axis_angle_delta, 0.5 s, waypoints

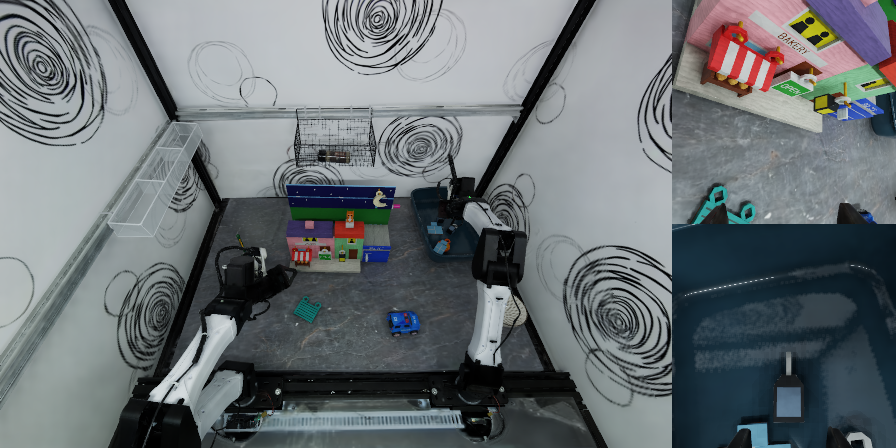R 604 -388 84, 62 -9 -78, -13 -99 1, 39. L 279 200 155, 65 -51 -56, 5 -71 70, 55. Camera -128 55 890, 64 0 -77, -1 -100 0

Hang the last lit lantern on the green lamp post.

right position: 0.1 -0.1 2.2; rotation: -0.23 -0.97 0.00 1.0; gripper: 3.9
left position: -4.7 15.1 -6.2; rotation: 0.86 0.13 0.50 41.6; gripper: 5.7
